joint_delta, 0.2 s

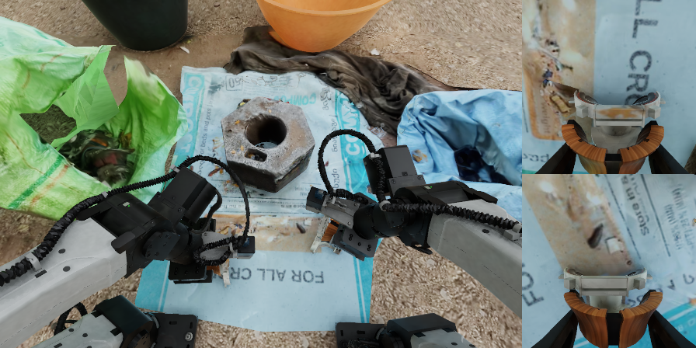R joints 10 72 35 -42 -14 -55, 205 -150 49, 13 28 -95, 92 -40 1, 63. L joints -30 65 33 -50 9 56, 140 118 52, 2 -20 -98, -100 -6 -1, 64. Camera 53 -2 571, 47 4 -88, 4 -100 -2

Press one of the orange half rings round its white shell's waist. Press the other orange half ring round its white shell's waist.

R503500483509497507495 L494500483515507488496
